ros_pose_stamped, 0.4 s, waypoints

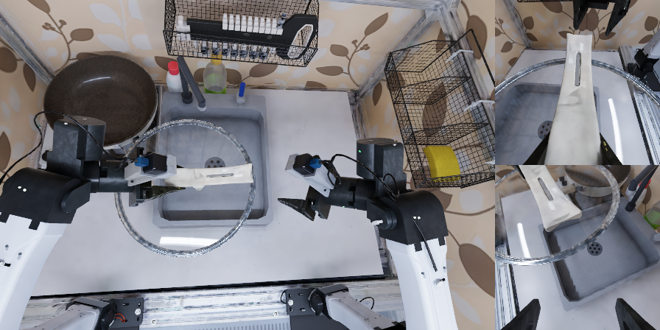R 279 -150 336, 29 71 -65, 92 -39 -1, 73. L 292 83 339, 9 -89 -45, -100 -7 -6, 39. Camera 143 9 862, 32 -13 -94, -4 -99 12
right_pose: {position: {x: 0.2794, y: -0.1497, z: 0.3360}, orientation: {x: -0.756, y: -0.501, z: -0.348, w: 0.236}}
right_gripper: {position: 0.0733}
left_pose: {position: {x: 0.2920, y: 0.0831, z: 0.3392}, orientation: {x: 0.615, y: -0.590, z: 0.399, w: 0.338}}
left_gripper: {position: 0.0386}

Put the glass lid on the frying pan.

right_pose: {position: {x: 0.2895, y: -0.1929, z: 0.3228}, orientation: {x: -0.812, y: -0.393, z: -0.389, w: 0.190}}
right_gripper: {position: 0.0740}
left_pose: {position: {x: 0.3048, y: 0.1645, z: 0.3263}, orientation: {x: 0.684, y: -0.524, z: 0.394, w: 0.319}}
left_gripper: {position: 0.0000}
